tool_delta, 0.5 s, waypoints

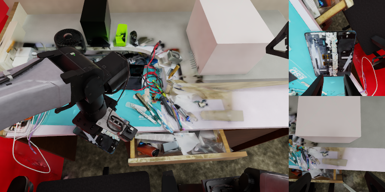R 334 241 265, -5 86 52, 100 0 10, 92. L -106 461 158, -2 100 -2, -49 -2 -87, 36. Camera 556, 4 87 48, 100 -5 0

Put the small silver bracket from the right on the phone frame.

R500500500 L499499498501499499500
